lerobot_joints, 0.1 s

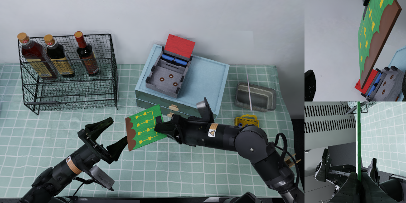R joints 32 62 -65 45 50 37, 191 -28 367, 26 85 -46, -15 -44 -89, 2. L joints -25 48 -14 40 -51 21, 194 90 323, 59 -78 18, -33 -44 -83, 80. Camera -1 1 937, 43 -1 -90, 0 -100 1
{"right_j1.pos": 31.7, "right_j2.pos": 61.6, "right_j3.pos": -64.7, "right_j4.pos": 44.6, "right_j5.pos": 50.0, "right_j6.pos": 36.7, "right_grip.pos": 2, "left_j1.pos": -24.9, "left_j2.pos": 48.4, "left_j3.pos": -13.8, "left_j4.pos": 39.7, "left_j5.pos": -50.7, "left_j6.pos": 21.2, "left_grip.pos": 80}

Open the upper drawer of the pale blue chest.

{"right_j1.pos": 23.5, "right_j2.pos": 58.1, "right_j3.pos": -64.1, "right_j4.pos": 39.9, "right_j5.pos": 56.5, "right_j6.pos": 34.2, "right_grip.pos": 0, "left_j1.pos": -26.8, "left_j2.pos": 53.5, "left_j3.pos": -19.6, "left_j4.pos": 40.1, "left_j5.pos": -43.0, "left_j6.pos": 14.8, "left_grip.pos": 80}
